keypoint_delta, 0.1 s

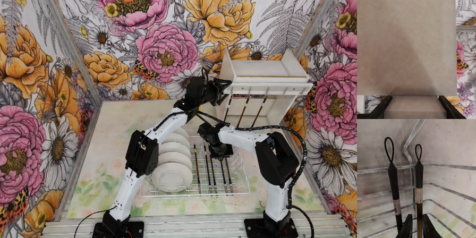R 223 818 455, 38 91 15, 93 -38 -2, 14. L 215 536 634, 89 1 46, 1 -100 1, 59. Camera 868, -1 76 65, 100 1 0

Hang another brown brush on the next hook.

R506508501503498500495502500 L500500500500512500500488500
